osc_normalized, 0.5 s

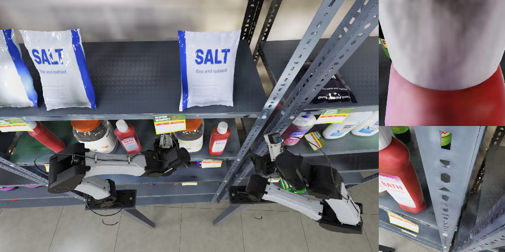R 109 -301 607, 77 30 -56, 35 -94 -2, 83. L 225 57 536, 94 -2 -34, -2 -100 -1, 45. Camera -189 -9 1302, 52 -3 -86, -4 -100 2

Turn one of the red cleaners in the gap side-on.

[0.000, 0.000, 0.000, 0.000, 0.000, 0.000, -0.79, -0.009, 0.029, -0.039, 0.011, -0.019, 0.024, 1.00]
